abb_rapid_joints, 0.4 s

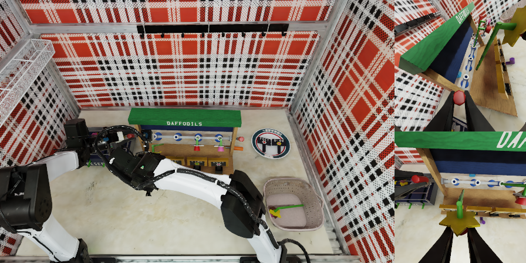R joints 66 118 106 -51 45 52, 308 86 205, 77 0 -63, 1 -100 1, 24. L joints 5 98 53 15 64 65, 415 190 195, 46 -86 -22, -76 -26 -60, 19. Camera -130 -72 877, 64 1 -77, 0 -100 -1
T_ROB_R: MoveAbsJ [65.9,117.8,105.9,-50.8,44.9,52.4], vmax, fine, tool0;
T_ROB_R: g_MoveTo 23.8;
T_ROB_L: MoveAbsJ [5.4,97.6,53.3,14.8,64.3,65.1], vmax, fine, tool0;
T_ROB_L: g_MoveTo 19.4;

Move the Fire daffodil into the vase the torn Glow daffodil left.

T_ROB_R: MoveAbsJ [64.3,106.9,94.7,-45.5,43.2,51.8], vmax, fine, tool0;
T_ROB_R: g_MoveTo 0.0;
T_ROB_L: g_MoveTo 0.0;
